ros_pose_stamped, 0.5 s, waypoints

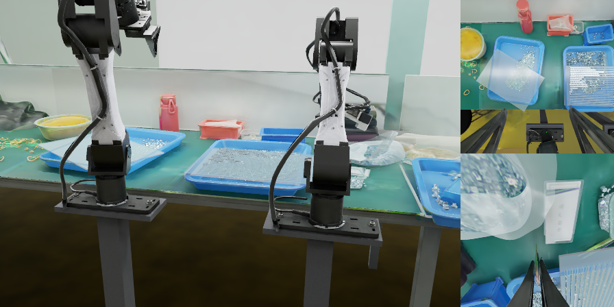R 435 -231 62, -5 -8 -100, -98 19 3, 7. L 270 274 324, 47 1 -88, -1 -100 -1, 92. Camera -807 -226 418, 93 22 -30, 23 -97 0
right_pose: {position: {x: 0.4346, y: -0.2312, z: 0.0619}, orientation: {x: 0.637, y: -0.769, z: 0.016, w: 0.047}}
right_gripper: {position: 0.0066}
left_pose: {position: {x: 0.2703, y: 0.2743, z: 0.3240}, orientation: {x: -0.970, y: 0.005, z: -0.245, w: 0.005}}
left_gripper: {position: 0.0917}

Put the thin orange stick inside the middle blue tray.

right_pose: {position: {x: 0.4347, y: -0.2357, z: 0.0814}, orientation: {x: 0.636, y: -0.771, z: 0.028, w: 0.034}}
right_gripper: {position: 0.0025}
left_pose: {position: {x: 0.2703, y: 0.2742, z: 0.3243}, orientation: {x: -0.969, y: 0.005, z: -0.245, w: 0.005}}
left_gripper: {position: 0.0918}
